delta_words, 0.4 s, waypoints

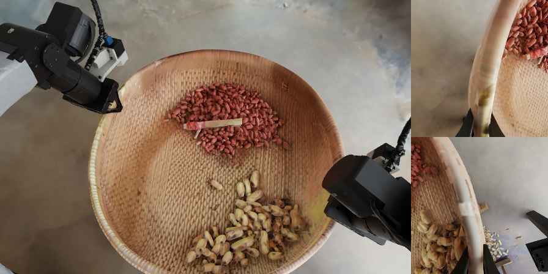R 228 587 139, -6 94 34, 86 22 -45, 15. L -201 593 350, 30 94 14, 88 -22 -43, 14. Camera 1054, -2 91 42, 100 2 0

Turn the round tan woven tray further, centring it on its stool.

R left 16 up 2 near 26 tipaway 6 cw 11 tipright 2 close 15 L right 33 up 20 away 54 tipaway 6 cw 11 tipright 2 close 14
